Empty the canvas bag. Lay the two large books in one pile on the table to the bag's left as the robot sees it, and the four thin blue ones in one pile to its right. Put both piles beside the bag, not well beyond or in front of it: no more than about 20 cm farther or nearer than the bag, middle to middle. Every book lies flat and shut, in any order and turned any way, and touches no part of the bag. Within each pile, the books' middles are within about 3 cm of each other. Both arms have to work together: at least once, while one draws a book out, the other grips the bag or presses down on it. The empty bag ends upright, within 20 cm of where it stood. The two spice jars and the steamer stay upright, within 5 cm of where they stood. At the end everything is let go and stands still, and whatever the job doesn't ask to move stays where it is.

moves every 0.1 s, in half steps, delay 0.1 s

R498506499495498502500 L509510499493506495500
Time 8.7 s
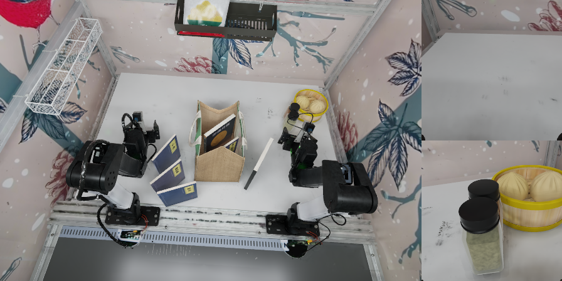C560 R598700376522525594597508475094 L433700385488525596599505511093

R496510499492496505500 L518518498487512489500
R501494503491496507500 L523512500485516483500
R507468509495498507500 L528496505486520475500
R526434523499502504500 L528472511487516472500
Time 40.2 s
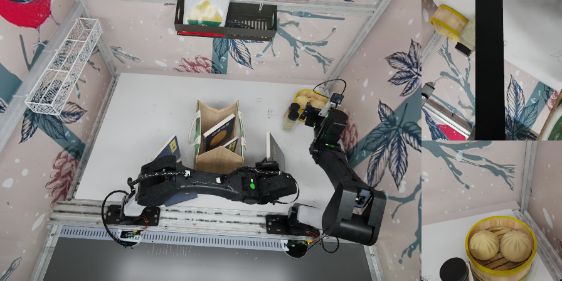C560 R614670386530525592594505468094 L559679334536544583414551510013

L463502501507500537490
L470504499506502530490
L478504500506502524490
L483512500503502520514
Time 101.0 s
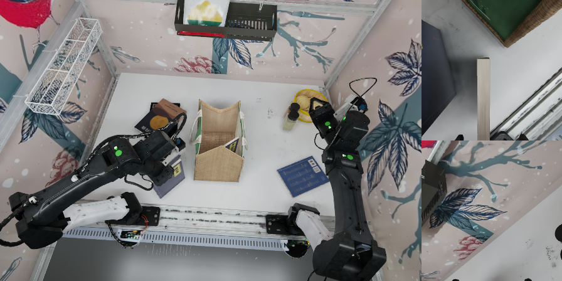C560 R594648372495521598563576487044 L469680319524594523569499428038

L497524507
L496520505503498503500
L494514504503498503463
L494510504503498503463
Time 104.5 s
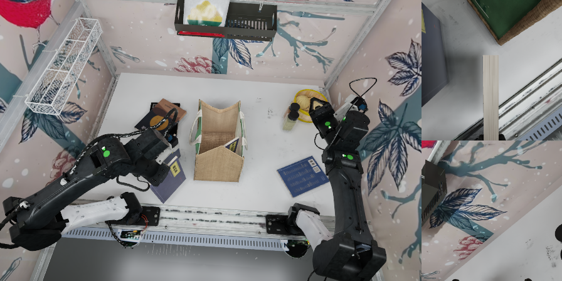C560 R594648372495521598563576487044 L467672315529594519581486442008

L508470447454442480493
L520466443451442477493
L552442443452456462493
L579422445455468450493
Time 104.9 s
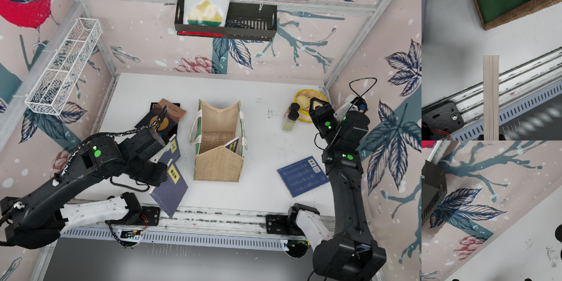C560 R594648372495521598563576487044 L470666307537592508589466470008

L611396457472486440493
L636378469486500432493
L656372501504500433493
L668372526517494434493
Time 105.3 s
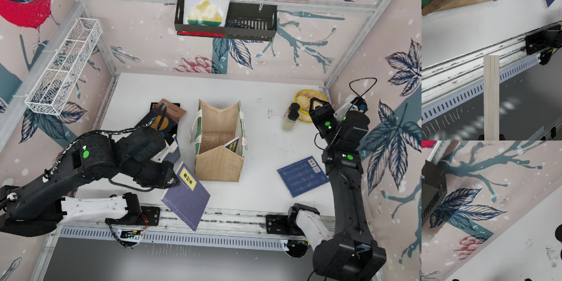C560 R594648372495521598563576487044 L486651300561579499577440476008

L672382548521484440493
L673386563525474441493
L667396578522456444493
L664406587517446446493
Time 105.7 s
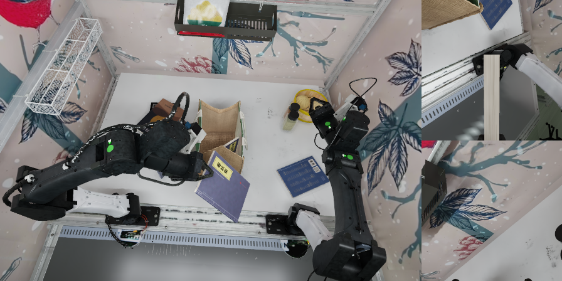C560 R594648372495521598563576487044 L511641305575566508566429475008

L654424596509432450493
L650440605504424450493
L649468598500426455493
L645488591500430457493
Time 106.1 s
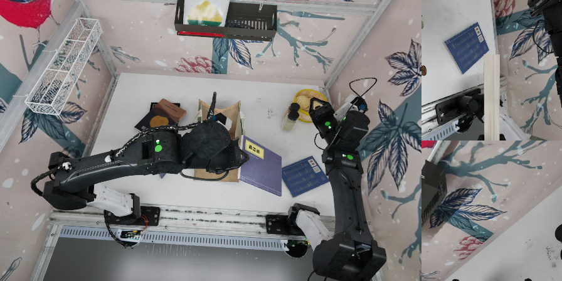C560 R594648372495521598563576487044 L535640317576556532561421493008

L645504575503442458493
L643514562505452459493
L639524552507462460493
L637530545507468460493
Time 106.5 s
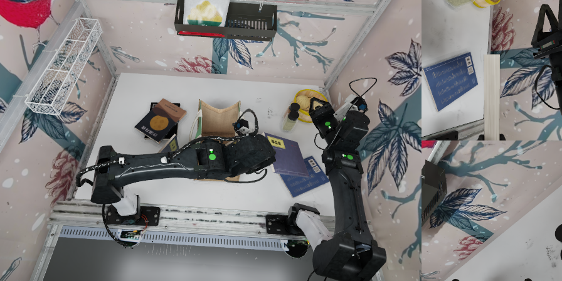C560 R594648372495521598563576487044 L558653325571552548556417506008

L633538539505476459493
L633546532501484458493
L623558526501492458493
L616568521501498458493
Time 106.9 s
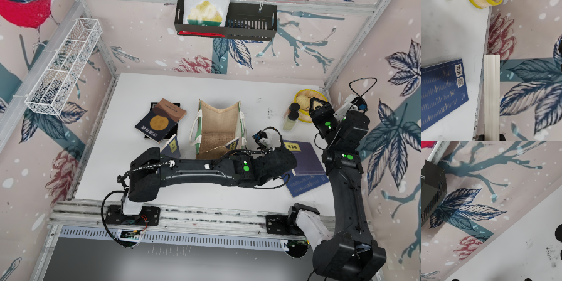C560 R594648372495521598563576487044 L577671329571546552549413510008

L594572517503502465493
L580572510505506470493
L553554508505504476493
L533542509505500481493
